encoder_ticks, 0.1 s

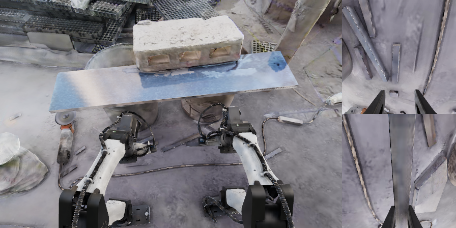R joints -5 69 46 -53 0 -90, 235 -229 106, 26 -2 -97, 96 -8 26, 16. L joints -14 74 50 -57 -7 77, 232 177 100, 18 9 -98, -98 0 -18, 40. Camera -96 10 920, 53 -3 -85, -10 -99 -2
1995,2829,2577,1445,2050,1027,16,1894,2892,2617,1401,1967,2919,40

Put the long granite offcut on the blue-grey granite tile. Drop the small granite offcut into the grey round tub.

1995,2829,2577,1445,2050,1027,0,1929,3090,2627,1488,1957,2993,40
